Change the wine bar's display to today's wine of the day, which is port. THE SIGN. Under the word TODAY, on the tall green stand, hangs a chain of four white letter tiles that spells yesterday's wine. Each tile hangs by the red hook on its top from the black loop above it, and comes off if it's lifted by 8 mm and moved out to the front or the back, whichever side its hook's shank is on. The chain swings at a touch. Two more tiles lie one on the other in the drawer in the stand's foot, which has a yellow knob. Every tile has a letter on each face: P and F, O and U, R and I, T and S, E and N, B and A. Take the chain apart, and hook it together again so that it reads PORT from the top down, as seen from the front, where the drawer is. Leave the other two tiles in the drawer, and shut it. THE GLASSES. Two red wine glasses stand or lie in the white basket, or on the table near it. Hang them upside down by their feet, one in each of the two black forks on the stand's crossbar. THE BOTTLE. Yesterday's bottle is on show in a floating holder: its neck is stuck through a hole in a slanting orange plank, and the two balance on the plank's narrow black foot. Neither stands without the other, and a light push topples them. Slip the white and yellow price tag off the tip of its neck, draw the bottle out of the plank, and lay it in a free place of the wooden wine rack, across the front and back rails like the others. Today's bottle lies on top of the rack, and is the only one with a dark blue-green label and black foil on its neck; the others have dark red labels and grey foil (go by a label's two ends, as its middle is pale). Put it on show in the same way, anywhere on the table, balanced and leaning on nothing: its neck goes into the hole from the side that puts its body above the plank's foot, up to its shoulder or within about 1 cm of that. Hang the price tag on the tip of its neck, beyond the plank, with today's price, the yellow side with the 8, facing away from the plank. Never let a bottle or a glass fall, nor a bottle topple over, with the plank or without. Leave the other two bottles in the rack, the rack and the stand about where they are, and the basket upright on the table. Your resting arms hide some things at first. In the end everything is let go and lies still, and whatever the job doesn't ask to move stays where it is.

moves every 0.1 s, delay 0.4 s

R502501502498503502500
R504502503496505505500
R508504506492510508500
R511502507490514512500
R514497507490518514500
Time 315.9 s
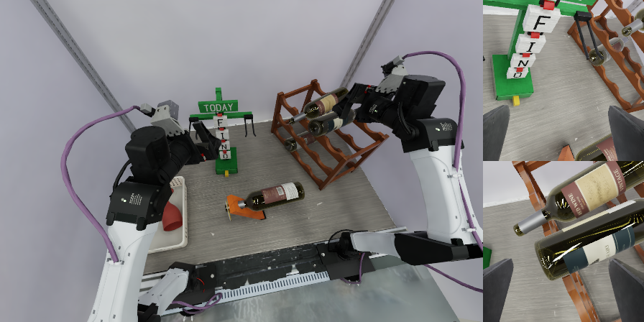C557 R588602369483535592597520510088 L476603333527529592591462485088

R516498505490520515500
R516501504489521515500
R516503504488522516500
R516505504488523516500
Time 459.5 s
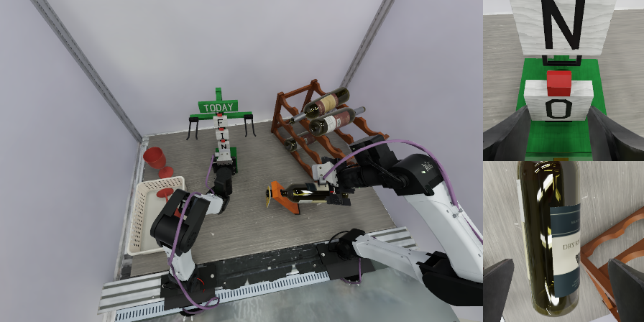C557 R571640316448582524501472596087 L482679365493513599600502507049

L480512478483503517500
L479526479477505520500
L477536479473505522500
L478539479471506523500
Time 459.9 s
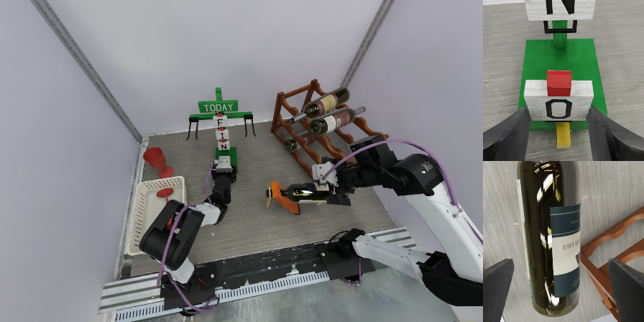C557 R571640316448582524501472596087 L481674357495513599600504505049

L481536480471507522500
L484528483473508521500
L485522484474508520500
L486520483474509519500
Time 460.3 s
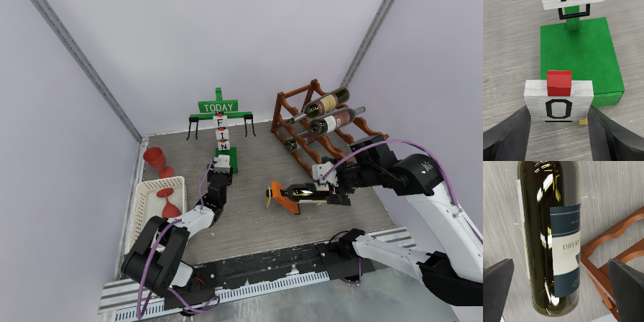C557 R571640316448582524501472596087 L476678351495531595598520499049

L487520481474509519500
L486519479474509518500
L486519477474509518500
L486518476473510517500
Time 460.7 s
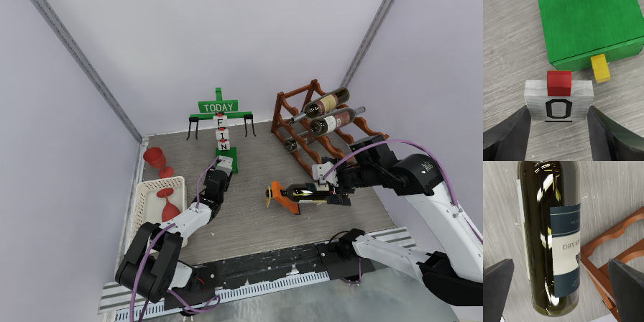C557 R571640316448582524501472596087 L473684346495552585593534485049

L486518475473511516500
L486519473472511515500
L486522470470512515500
L486524467469513514500
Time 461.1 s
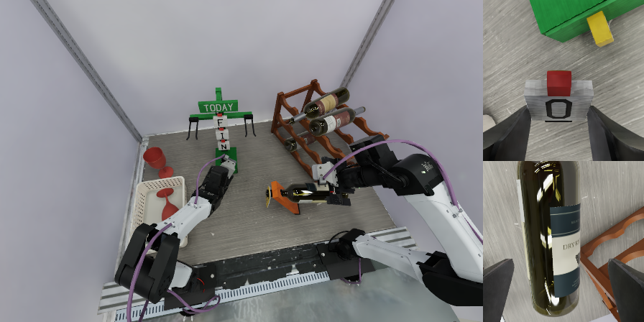C557 R571640316448582524501472596087 L471687341493568573585542469049

L485524465469514513500
L485522463469515512500
L485519462469515510500
L486515460469516509500
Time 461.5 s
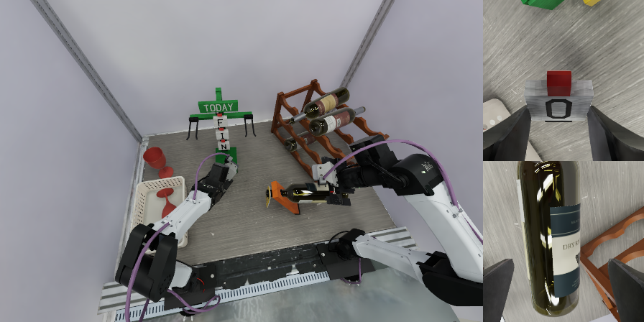C557 R571640316448582524501472596087 L469688335492581558577542451049

L486512458468517507500
L486509455468517506500
L486507454468517505500
L487507454469516504500
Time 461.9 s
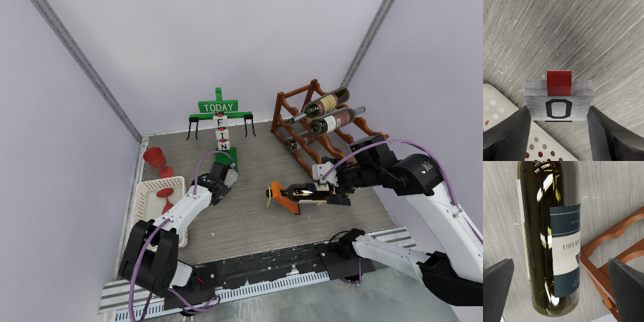C557 R571640316448582524501472596087 L466690327491592539566535433049

L487508455470516504500
L489514461473513503500
L490519466477511503500
L492524475482507502490
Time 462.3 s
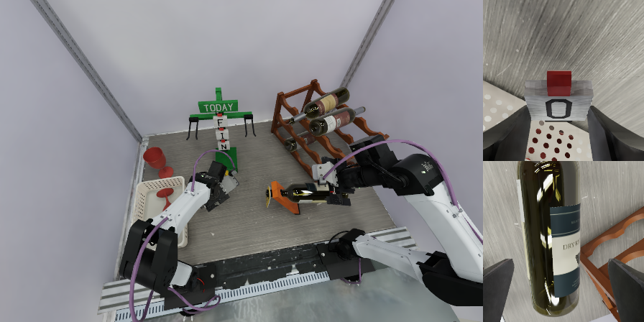C557 R571640316448582524501472596087 L464690317492598519554520419049

L493526481486505502490
L493528482487503502504
L494527485489502501500
L495522487491501501500
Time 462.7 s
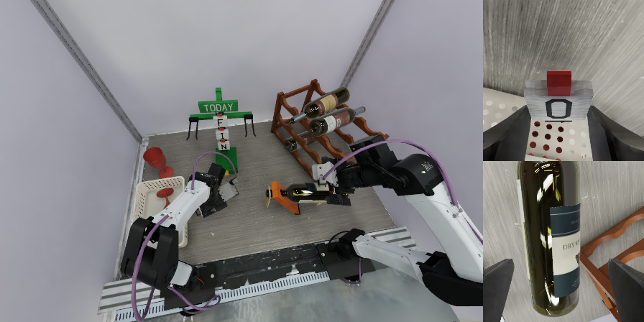C557 R571640316448582524501472596087 L463692311492600506545509411049

L495521488492501501490
L495521488491501501490
L495522487491501501504
L495523487491501501500
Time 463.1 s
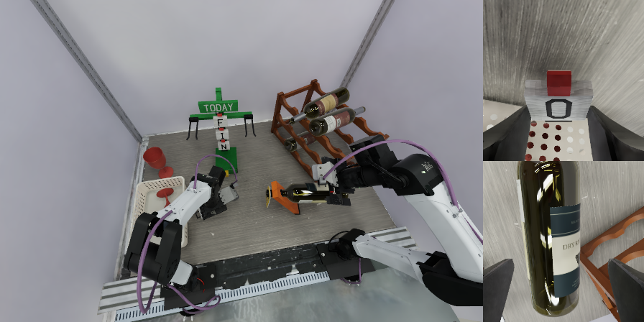C557 R571640316448582524501472596087 L462696309492600502543506410049

L495521486491500501500
L495518486491500501490
L495515486491500502490
L494514485491500502504
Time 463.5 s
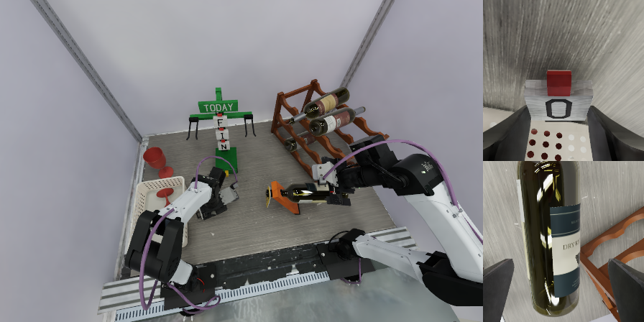C557 R571640316448582524501472596087 L462698310492600503543506410049

L494514485490500502500
L494512486491500501500
L496507490494500501490
L498501494497501500490
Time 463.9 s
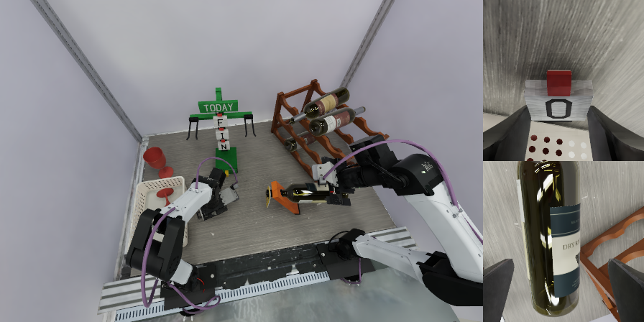C557 R571640316448582524501472596087 L462700310492600503543506410049

L499500495498501500504
L499500495
L499500495498500500518
L498500495498500500518
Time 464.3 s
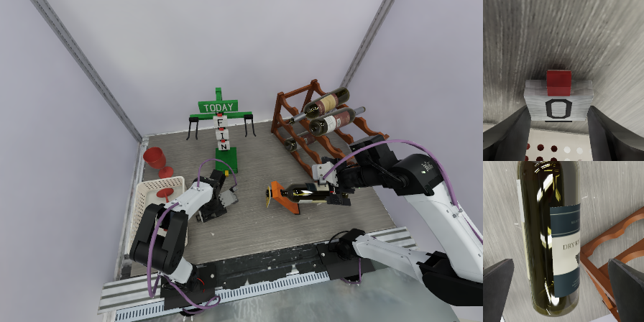C557 R571640316448582524501472596087 L461702308492600498543501410049

L499500496498500500515
L499499497
L500499498
hold
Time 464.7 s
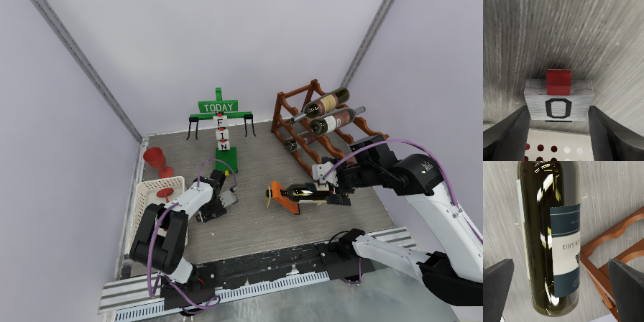C557 R571640316448582524501472596087 L461703307492600497543501410065

hold
L500487500
L500475500
L502465504503499499500
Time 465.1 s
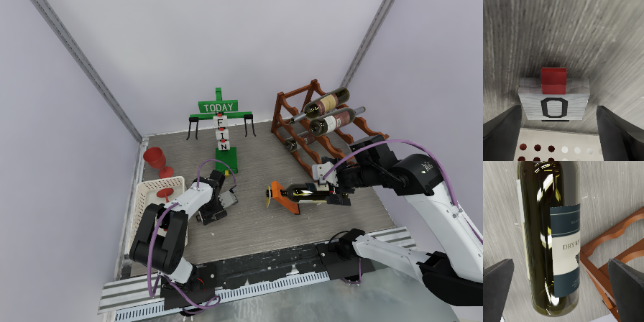C557 R571640316448582524501472596087 L461703306492600496543500410066

L505457511507498498500
L510458519514495495508
L513463521518492493508
L516471524522489490506
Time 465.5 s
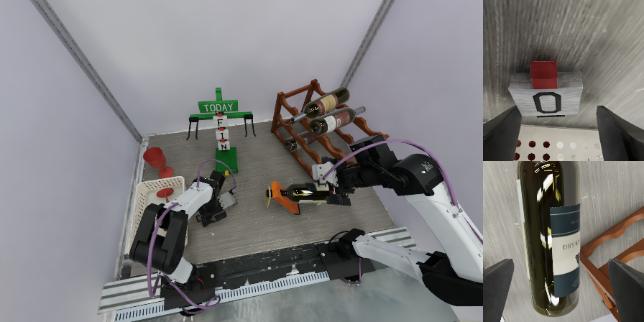C557 R571640316448582524501472596087 L460700304491599491543496410066

L519475528525487489500
L521478533527486487500
L523482536528485486500
L523485536528485486500
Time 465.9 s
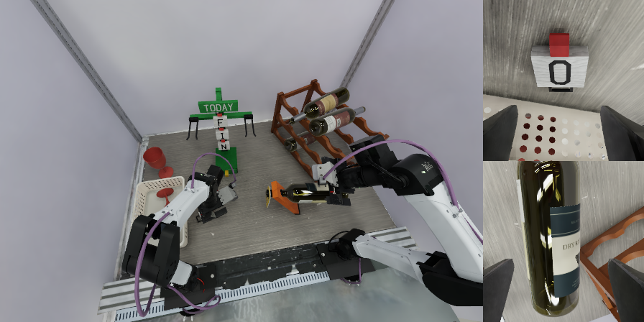C557 R571640316448582524501472596087 L462691307494600502547504412074

L524484538529485485500
L525482540531485484500
L525478543532484484500
L524475545533484484500
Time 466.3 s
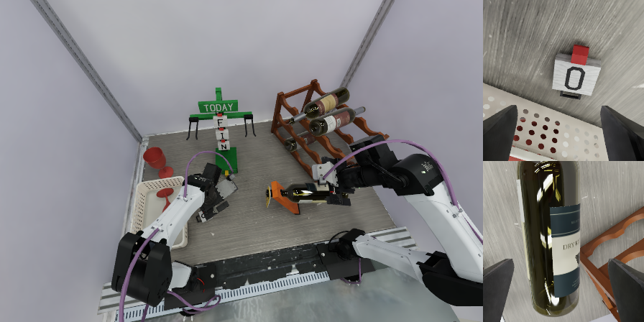C557 R571640316448582524501472596087 L465687314502598522558517420074

L523473546533484484500
L521471546534483483500
L520468546534483483500
L520464546535483482500
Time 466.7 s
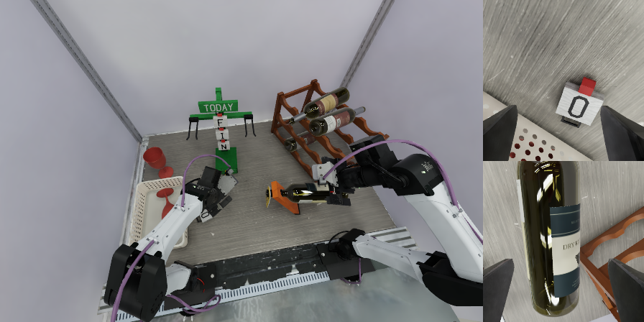C557 R571640316448582524501472596087 L470687320508591541569525432074

L520461546535483481500
L519458545536483481500
L517455544536483480500
L516452543537483479500
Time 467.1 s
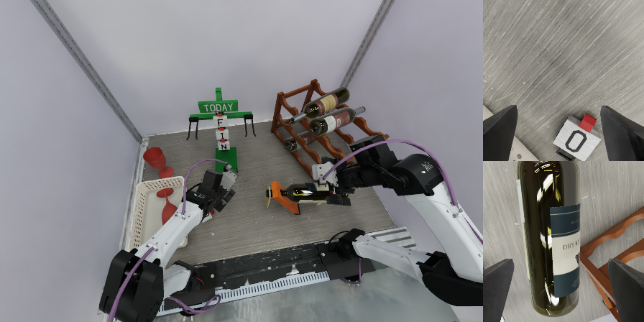C557 R571640316448582524501472596087 L474685327510579560579530447074

L515449542537483479500
L514448540537483478500
L514448538536483478500
L512450536535483477500
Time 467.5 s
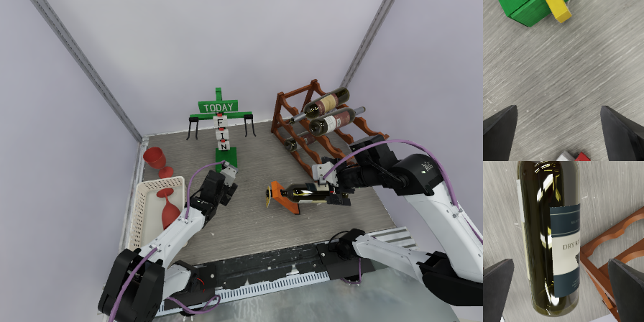C557 R571640316448582524501472596087 L477683335510563577588531464074

L510450534534483477500
L508448534534484476500
L506446533534484476500
L504448534532485477500
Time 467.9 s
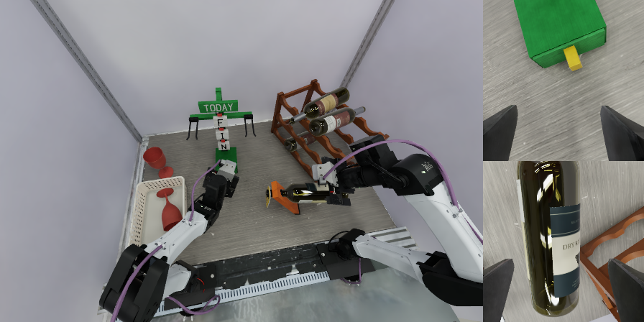C557 R571640316448582524501472596087 L480676342506542591595526481074

L503450534530487478500
L503453538525490482500
L503452542521493485500
L503451536519496487500
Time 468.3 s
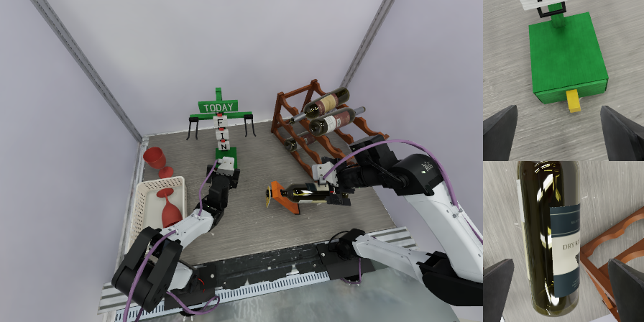C557 R571640316448582524501472596087 L482672351499522598599516497074

L499455532516496489500
L499464527514497490500
L502468526512499491500
L503470524512499492500
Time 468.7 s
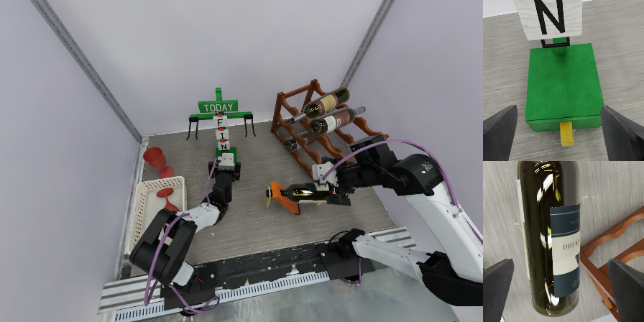C557 R571640316448582524501472596087 L482668360494512599599509505074

L503469520512499492500
L504469519512499492500
L504469519511500492500
L503468519511499492500
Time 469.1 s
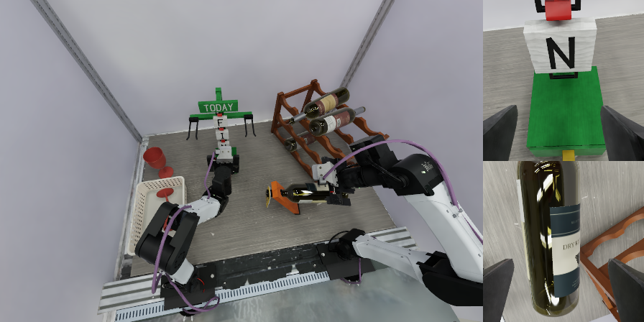C557 R571640316448582524501472596087 L481668365493511599599508507074

L502468519511499493500
L502471516510499493500
L502475513509499494500
L502476510509499494500
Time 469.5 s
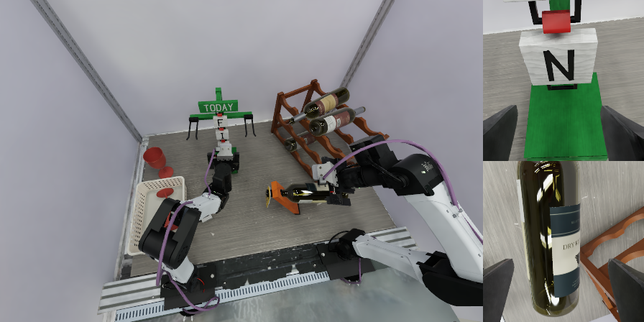C557 R571641316448582524501472596087 L481667368493510599600507507074

L503476509509499494500
L503475509509499494500
L503475509509499494500
L502476508509499494500
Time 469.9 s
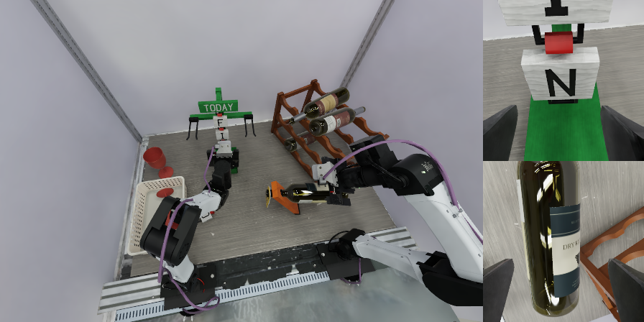C557 R571641316448582524501472596087 L481666370493509599600507507074

L501481505508499495500
L500488503505500496500
L499494501503500498500
L499497501
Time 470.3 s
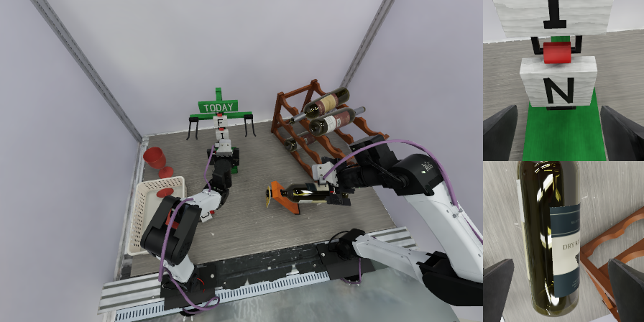C557 R571641316448582524501472596087 L482663372493505600600504507074

hold
hold
hold
hold
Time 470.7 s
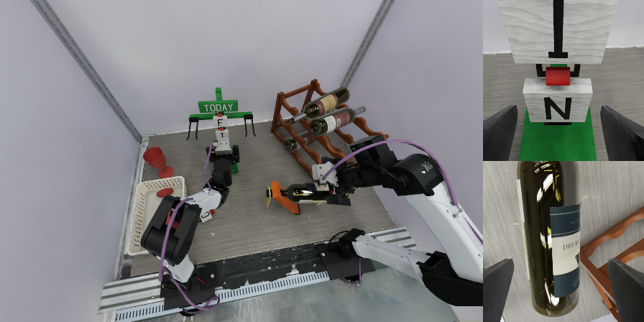C557 R571641316448582524501472596087 L482660373492501600600500508074

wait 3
L500502500
L500502500
hold
L500502499
hold
hold
L500502499
hold
L500502499499500501468
L500502499499500500468
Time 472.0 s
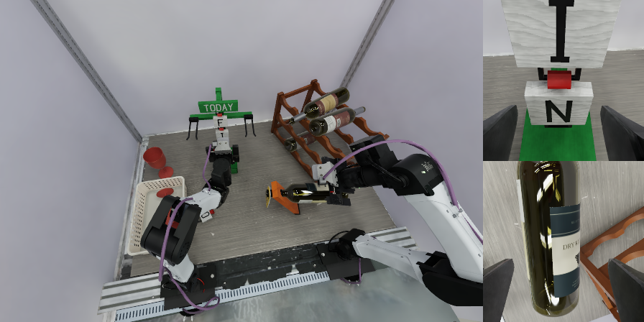C557 R571641316448582524501472596087 L482660373493500600600500507074

L500502499499500500477
L500501500499500500494
L500501500499500500494
L500501499499500501494
L500501500499500501504
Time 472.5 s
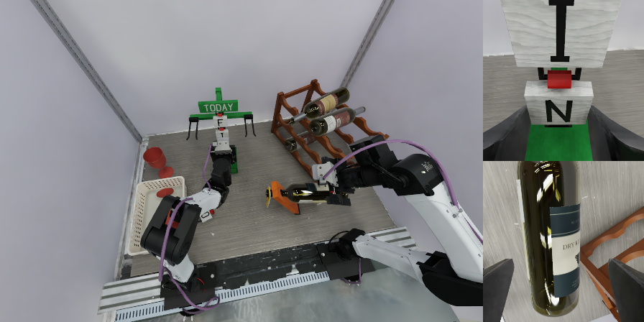C557 R571641316448582524501472596087 L482660373493500600600500507049

hold
hold
L500500501
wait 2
L500500501
hold
L500499501
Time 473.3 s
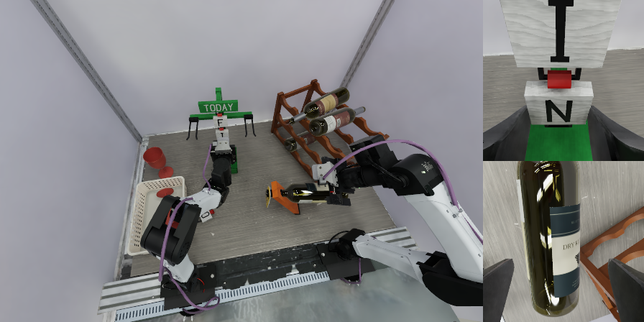C557 R571641316448582524501472596087 L482660373493501600600500507049

hold
L499499501
L499499502
L500498502
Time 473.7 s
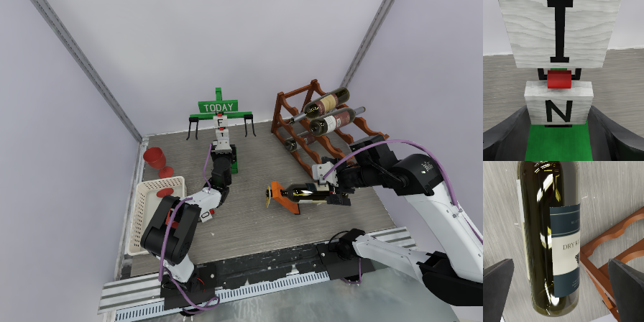C557 R571641316448582524501472596087 L482660373493501600600501507049

L500498502501500500500
L500498502
L501498502
L501497502
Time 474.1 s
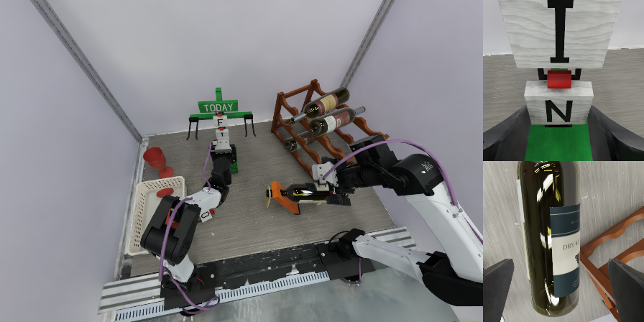C557 R571641316448582524501472596087 L481660373493502600600501507049

L500497502
L500497502
L500497503
L500496503
L500496503
L500496502
L500496501
L500496501
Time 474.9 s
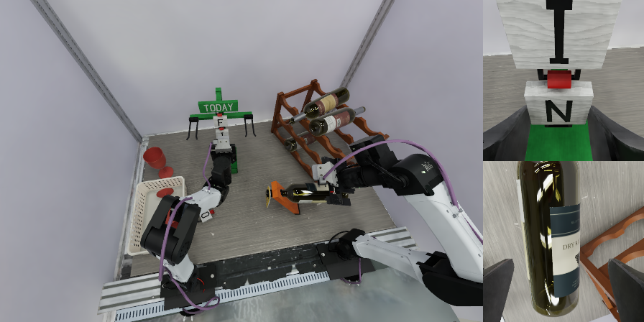C557 R571641316448582524501472596087 L482660374493502600600501507049

L500496501
L500496502
L500496502
L500497502
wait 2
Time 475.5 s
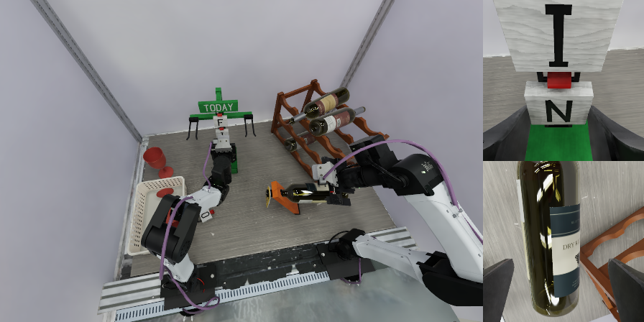C557 R571641316448582524501472596087 L482659374493501600600501507049

L500499501
hold
hold
L500499501
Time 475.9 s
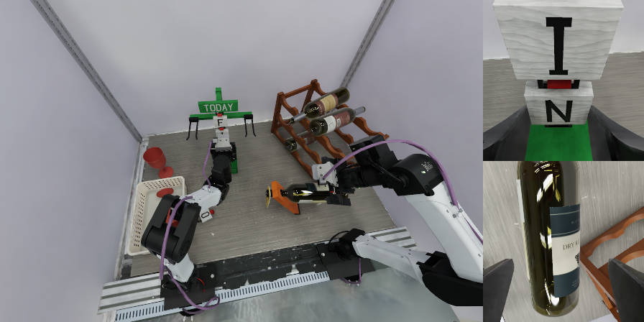C557 R571641316448582524501472596087 L482658375493501600600501507049

hold
L500499501
L500499501
L500499501
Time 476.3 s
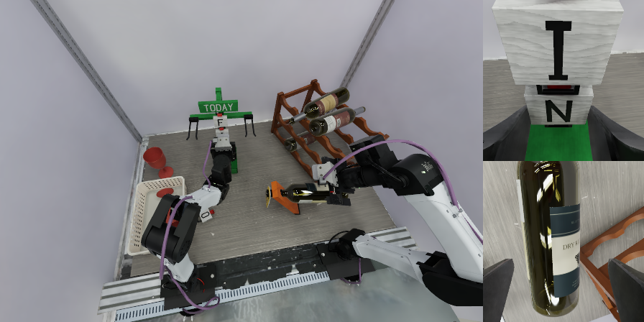C557 R571641316448582524501472596087 L482658375493501600600501507049

L500499502
hold
hold
hold
hold
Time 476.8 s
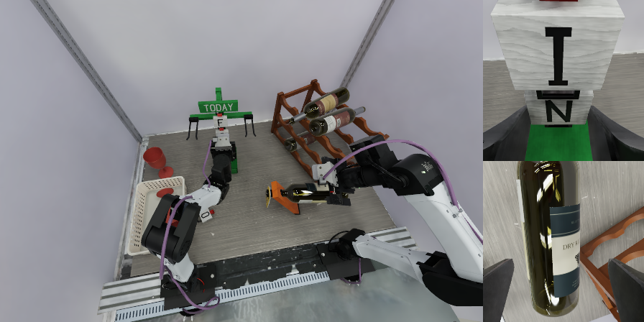C557 R571641316448582524501472596087 L482658376493501600600501507049

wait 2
L500505502501500499500
L500511503
L500516504
L499515504
L499509499504500499500
L499505495505500498500
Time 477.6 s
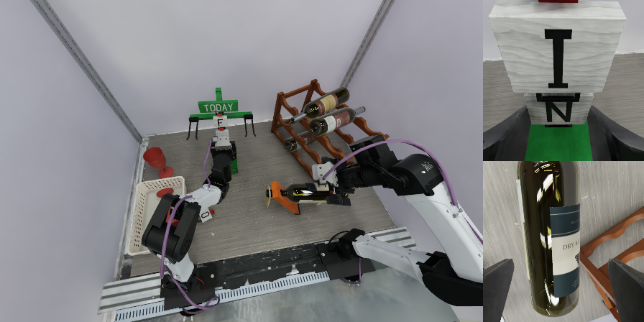C557 R571641316448582524501472596087 L482660376493502600600501507049

L500501484505500498500
L501502473503500499500
L502503465
L502495462
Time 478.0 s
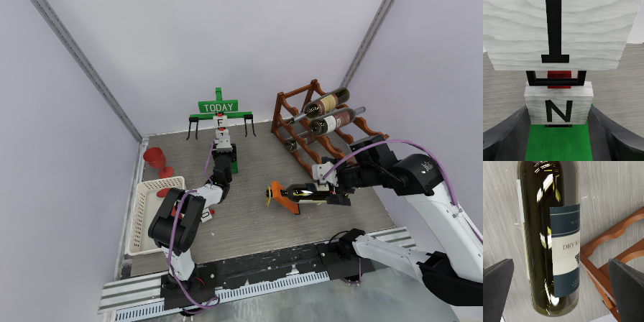C557 R571641316448582524501472596087 L482664378493502600600501507049

L505484463505500497500
L506478465506499496500
L510487473502498492500
L515497480496498489500
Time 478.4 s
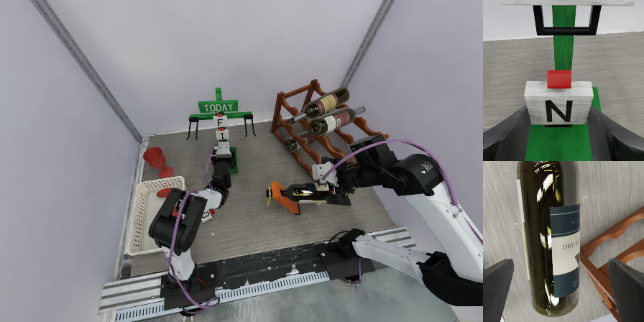C557 R571641316448582524501472596087 L481671371493506600600503507049

L522509488490497484500
L526519494484497482500
L531520500482496479500
L533523502481495478500
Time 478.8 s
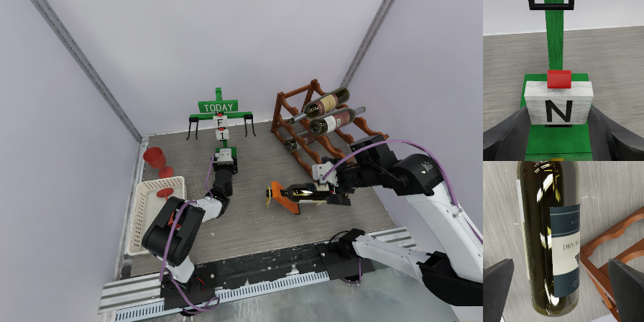C557 R571641316448582524501472596087 L485668364495504600600500506049

L532533500478495479500
L531544497474494481500
L527548492472494483500
L526546489472493483500
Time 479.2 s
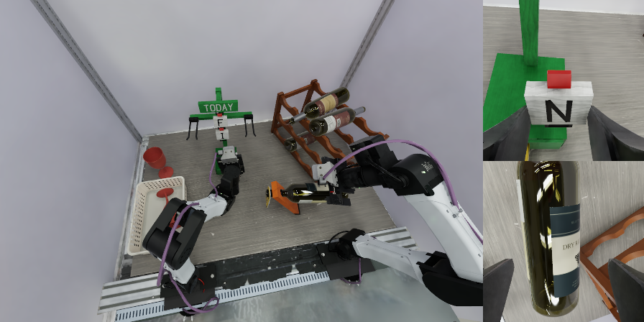C557 R571641316448582524501472596087 L494671366496518598598483507049

L523542484473493483500
L521541480472492484500
L516537475472492485500
L513532472471491486500
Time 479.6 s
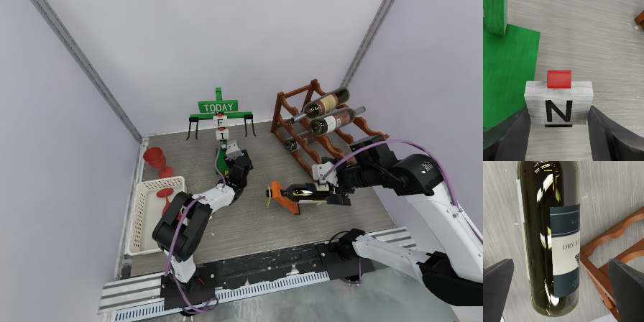C557 R571641316448582524501472596087 L502680368496539592594469517049

L508527468472490487500
L504523466471489488500
L501521462471488490500
L500519460471487490500
